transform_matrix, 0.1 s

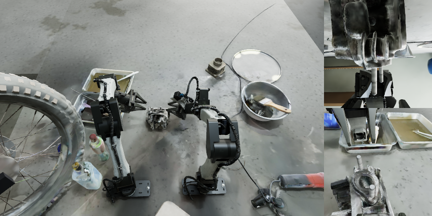R 357 -29 155, 31 89 -32, 95 -31 5, 32. L 367 100 164, -5 -86 -50, 100 -9 5, 34. Camera -190 20 968, 56 -1 -83, -3 -100 -1
right matrix: 0.058 0.950 0.308 0.357 0.323 -0.310 0.894 -0.029 0.945 0.048 -0.324 0.155; gripper: 0.032
left matrix: 0.086 0.995 -0.049 0.367 0.496 -0.085 -0.864 0.100 -0.864 0.050 -0.501 0.164; gripper: 0.034

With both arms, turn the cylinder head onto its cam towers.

right matrix: 0.086 0.958 0.273 0.351 0.281 -0.287 0.916 -0.028 0.956 -0.002 -0.294 0.153
left matrix: 0.063 0.996 -0.065 0.362 0.497 -0.088 -0.863 0.099 -0.865 0.022 -0.501 0.166; gripper: 0.035
